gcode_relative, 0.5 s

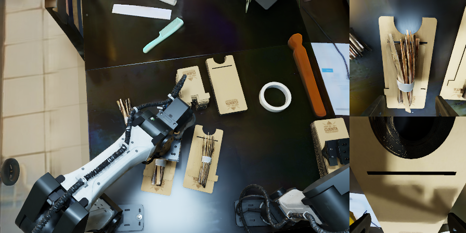R 158 -441 72, 19 -1 -98, -8 100 -2, 93. L 175 69 87, 6 -5 -100, -18 -98 3, 57. Camera -17 43 918, 33 -1 -94, -4 -100 0

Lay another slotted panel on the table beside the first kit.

T1 G91 G1 X-0.6 Y0.2 Z0.6 A0.0 B0.0 C0.0 S94.0
T2 G91 G1 X98.9 Y76.8 Z5.0 A-0.4 B-0.2 C22.3 S57.9
